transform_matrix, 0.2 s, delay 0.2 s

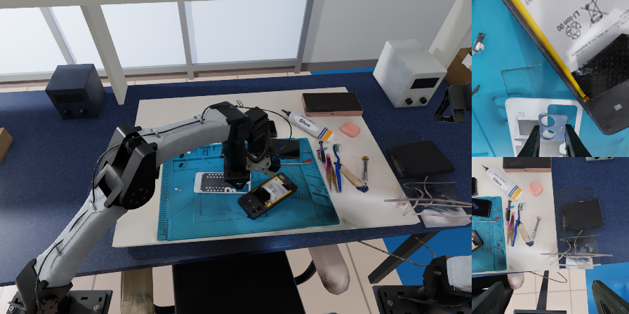R 275 -438 310, 45 2 -89, 2 -100 -1, 92. L 321 3 21, -2 -9 -100, -100 1 1, 27. Camera -157 19 710, 64 -1 -77, -1 -100 0
right matrix: 0.892 0.020 0.452 0.275 0.011 -1.000 0.023 -0.438 0.453 -0.015 -0.892 0.310; gripper: 0.092
left matrix: -0.012 -1.000 -0.016 0.321 -0.996 0.013 -0.092 0.003 0.092 0.015 -0.996 0.021; gripper: 0.027

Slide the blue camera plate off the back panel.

right matrix: 0.891 0.020 0.453 0.275 0.011 -1.000 0.023 -0.438 0.454 -0.015 -0.891 0.310
left matrix: 0.045 -0.999 0.030 0.319 -0.987 -0.049 -0.153 0.004 0.154 -0.023 -0.988 0.061; gripper: 0.022
